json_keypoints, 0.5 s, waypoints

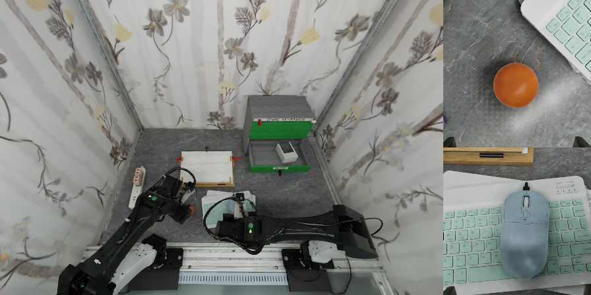R 143 -15 117, 65 8 -76, 8 -100 -4, 85. L 170 219 103, 25 -21 -94, -61 -79 1, 80. Camera -107 61 878, 63 -1 -78, 0 -100 2
{"right": {"points": [65.8, -25.2, 207.6, 139.0, 37.0, 118.5, 147.7, -68.0, 114.6]}, "left": {"points": [139.9, 244.5, 216.1, 139.6, 179.8, 103.3, 201.1, 258.8, 102.3]}}

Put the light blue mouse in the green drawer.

{"right": {"points": [66.8, -24.3, 201.4, 139.6, 34.4, 109.3, 147.5, -71.7, 109.4]}, "left": {"points": [139.7, 244.4, 216.0, 139.6, 179.8, 103.1, 201.0, 258.9, 102.3]}}
